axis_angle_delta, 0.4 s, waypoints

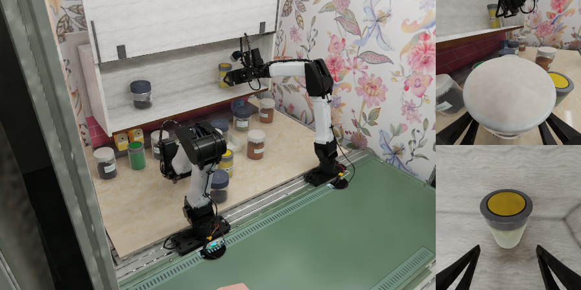R 559 -219 260, 90 6 -44, 7 -100 0, 85. L 288 162 126, 52 -82 -22, -85 -52 -7, 80. Camera -668 694 866, 69 -47 -54, -56 -83 0

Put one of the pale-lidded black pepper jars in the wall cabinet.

right position: -15.1 -8.5 1.5; rotation: 0.07 -0.94 0.33 6.7; gripper: 8.5
left position: 7.5 -5.7 11.3; rotation: -0.05 0.18 0.98 24.5; gripper: 6.0
